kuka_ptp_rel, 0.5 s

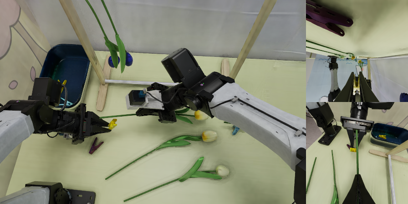R joints 43 110 79 -26 -45 -51, 254 88 127, -20 78 -59, 96 27 4, 3. L joints 3 77 38 -45 51 -100, 215 189 84, 10 -77 -63, 99 16 -3, 14. Camera 60 -2 715, 36 9 -93, 10 -99 -6

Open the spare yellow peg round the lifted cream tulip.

R: PTP_REL {A1 -0.05, A2 -0.36, A3 -0.85, A4 1.28, A5 -0.16, A6 0.57}
R: GRIP(0.0)
L: PTP_REL {A1 -0.12, A2 -0.10, A3 -0.16, A4 0.17, A5 0.00, A6 -0.19}
L: GRIP(8.7)
